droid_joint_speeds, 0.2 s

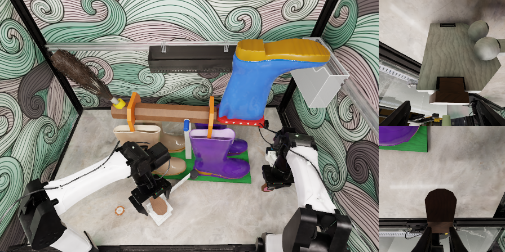R joints -11 79 70 -84 1 -11, 203 -344 155, -6 1 -100, -1 -100 0, 22. L joints -48 91 77 -78 19 -88, 144 68 146, -26 -20 -94, 66 -75 -3, 84. Camera -127 -56 888, 64 1 -77, 0 -100 -1

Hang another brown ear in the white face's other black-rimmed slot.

[0.02, 0.00, 0.01, -0.03, 0.00, 0.02, 0.82, -0.05, -0.01, -0.16, 0.20, -0.01, -0.07, 0.09]
